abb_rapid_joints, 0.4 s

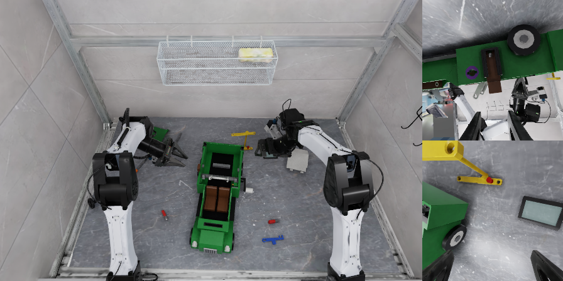R joints 10 126 103 -47 -21 3, 482 -156 85, 24 41 -88, 22 -91 -36, 89. L joints 0 130 110 -82 55 -67, 411 171 138, -12 -82 -55, 97 -22 13, 33. Camera -111 65 899, 63 0 -78, 0 -100 0
T_ROB_R: MoveAbsJ [10.1,126.2,103.0,-47.5,-21.4,2.9], vmax, fine, tool0;
T_ROB_R: g_MoveTo 89.4;
T_ROB_L: MoveAbsJ [0.1,130.0,110.3,-81.7,55.0,-66.5], vmax, fine, tool0;
T_ROB_L: g_MoveTo 32.7;

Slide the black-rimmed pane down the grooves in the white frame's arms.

T_ROB_R: MoveAbsJ [12.4,137.3,122.7,-59.2,-0.3,9.6], vmax, fine, tool0;
T_ROB_R: g_MoveTo 90.2;
T_ROB_L: MoveAbsJ [0.6,127.9,112.6,-88.0,45.2,-45.5], vmax, fine, tool0;
T_ROB_L: g_MoveTo 33.0;
